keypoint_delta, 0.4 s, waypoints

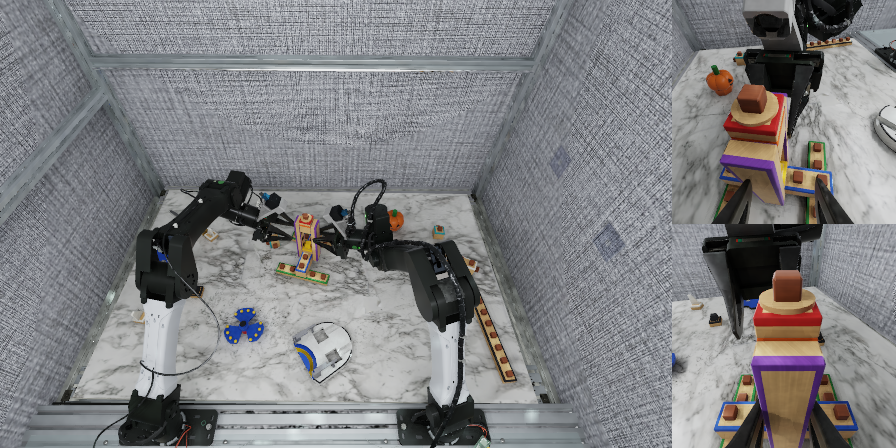R -44 744 575, -94 21 26, 27 1 96, 31. L -123 719 574, 91 40 -11, -13 4 -99, 44. Camera 869, 0 77 64, 100 -1 0

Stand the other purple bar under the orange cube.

R501499498496502495508502521 L460498498508503503492505545
